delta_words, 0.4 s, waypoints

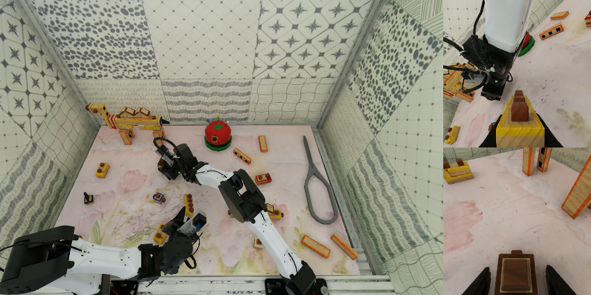R -257 840 584, -77 49 42, 48 0 88, 58. L -119 743 322, 16 22 96, 73 63 -26, 31. Camera 869, 0 77 63, 100 0 0

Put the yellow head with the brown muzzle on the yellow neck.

R left 3 down 6 away 2 tipnear 1 cw 1 tipright 1 close 40 L right 13 up 12 near 24 tipnear 10 tipright 15 close 31
